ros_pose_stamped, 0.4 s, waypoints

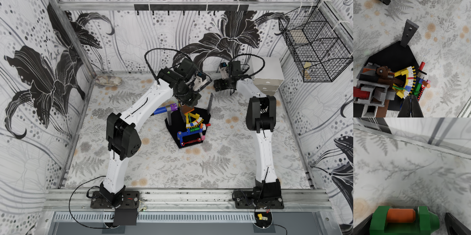R 637 -223 23, 59 17 -79, 28 -96 0, 88. L 369 -35 209, 17 -46 -87, -71 -67 22, 0. Camera -125 39 903, 52 1 -86, 0 -100 -1
right_pose: {position: {x: 0.6374, y: -0.2225, z: 0.0227}, orientation: {x: -0.937, y: -0.132, z: -0.320, w: 0.045}}
right_gripper: {position: 0.0878}
left_pose: {position: {x: 0.3694, y: -0.0353, z: 0.2093}, orientation: {x: 0.899, y: -0.357, z: 0.169, w: 0.190}}
left_gripper: {position: 0.0000}

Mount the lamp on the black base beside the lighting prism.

right_pose: {position: {x: 0.6384, y: -0.2216, z: 0.0232}, orientation: {x: -0.935, y: -0.137, z: -0.323, w: 0.045}}
right_gripper: {position: 0.0482}
left_pose: {position: {x: 0.3693, y: -0.0353, z: 0.2092}, orientation: {x: 0.899, y: -0.357, z: 0.170, w: 0.190}}
